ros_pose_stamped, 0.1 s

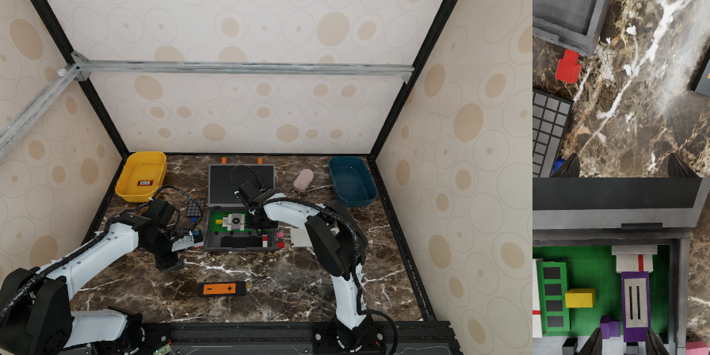R 352 -61 46, 33 -2 -94, -1 -100 2, 33. L 213 205 76, 8 -23 -97, -94 -34 0, 62. Camera -129 -50 875, 65 -2 -76, -1 -100 2
right_pose: {position: {x: 0.3521, y: -0.0611, z: 0.0458}, orientation: {x: 0.986, y: -0.001, z: 0.168, w: 0.011}}
right_gripper: {position: 0.0333}
left_pose: {position: {x: 0.2126, y: 0.2047, z: 0.0762}, orientation: {x: 0.813, y: -0.569, z: 0.101, w: 0.072}}
left_gripper: {position: 0.0624}

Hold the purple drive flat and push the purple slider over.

right_pose: {position: {x: 0.3529, y: -0.0574, z: 0.0546}, orientation: {x: 0.985, y: -0.002, z: 0.173, w: 0.007}}
right_gripper: {position: 0.0337}
left_pose: {position: {x: 0.2126, y: 0.2048, z: 0.0762}, orientation: {x: 0.813, y: -0.569, z: 0.100, w: 0.071}}
left_gripper: {position: 0.0622}
